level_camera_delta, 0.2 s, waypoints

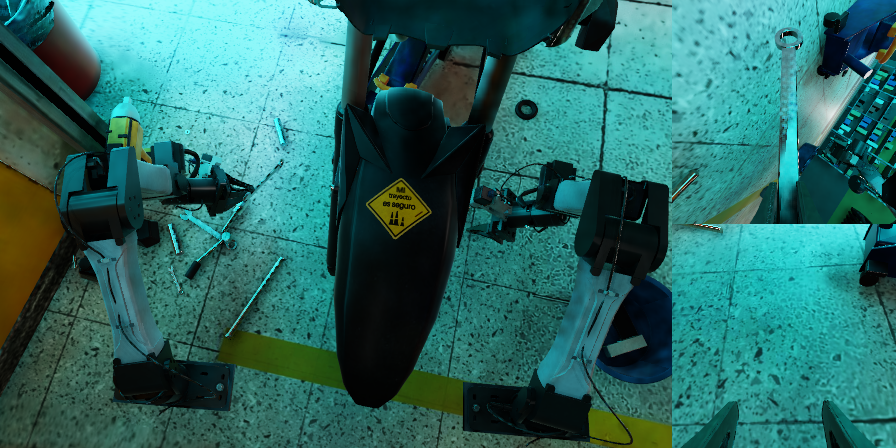R 276 1030 317, -72 68 16, 25 5 97, 59. L -237 1015 382, 81 55 20, 41 -77 49, 15. Camera 1165, -3 96 28, 100 3 0

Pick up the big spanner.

R485529511505484507499 L503491504524521512485
